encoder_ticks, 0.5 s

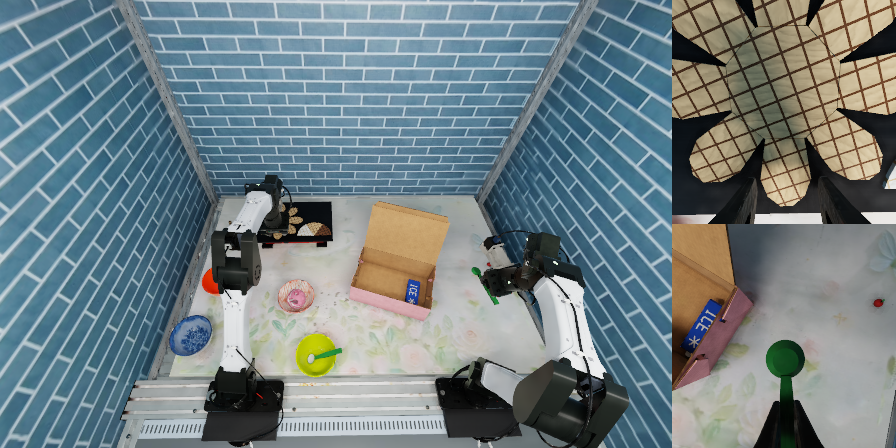R joints -23 64 57 -60 -18 -34, 248 -357 181, 45 12 -88, 25 -97 -1, 11. L joints -4 133 120 -66 -1 -6, 496 269 86, 18 0 -98, 2 -100 0, 45. Camera -135 77 889, 64 -2 -77, -1 -100 1
1782,2779,2701,1363,1848,1656,11,2003,3564,3411,1297,2035,1985,45

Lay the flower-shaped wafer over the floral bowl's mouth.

1782,2779,2701,1363,1848,1656,0,2007,3568,3463,1261,2029,1989,20
